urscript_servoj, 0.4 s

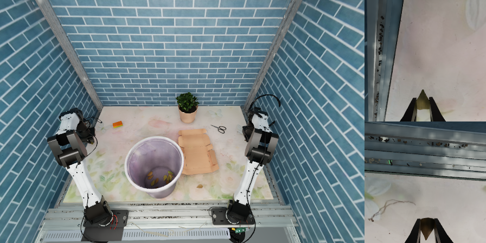R joints -21 132 111 -66 7 63, 422 -491 41, 1 -14 -99, -100 -9 0, 17. L joints 27 134 117 -73 0 6, 411 507 44, 0 0 -100, 34 -94 0, 15. Camera -125 -45 883, 64 -2 -77, -1 -100 2
servoj([-0.3630, 2.2955, 1.9404, -1.1516, 0.1220, 1.1035]) # right
rq_move(209) # right
servoj([0.4651, 2.3411, 2.0485, -1.2673, 0.0071, 0.1058]) # left
rq_move(213) # left

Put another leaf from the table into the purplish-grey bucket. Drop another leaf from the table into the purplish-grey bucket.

servoj([-0.2615, 1.9440, 1.6724, -1.1645, 0.0474, 1.0557]) # right
rq_move(255) # right
servoj([0.3889, 1.9812, 1.7478, -1.2281, 0.0474, 0.1390]) # left
rq_move(255) # left
